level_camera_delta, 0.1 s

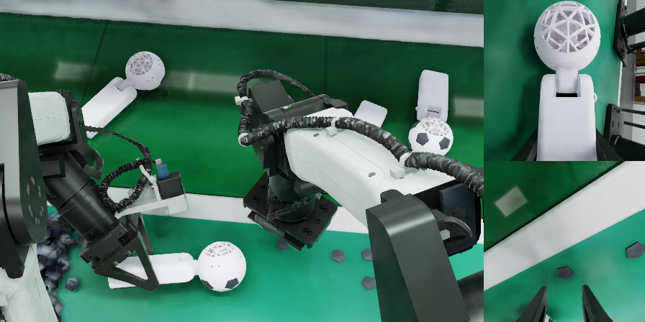R 60 674 293, 0 100 -1, 81 -1 -59, 34. L -121 669 236, 61 63 -49, 16 -70 -70, 44. Camera 709, 0 85 52, 100 0 0

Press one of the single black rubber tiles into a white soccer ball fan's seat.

R500513500500499500499 L500500500500500500456
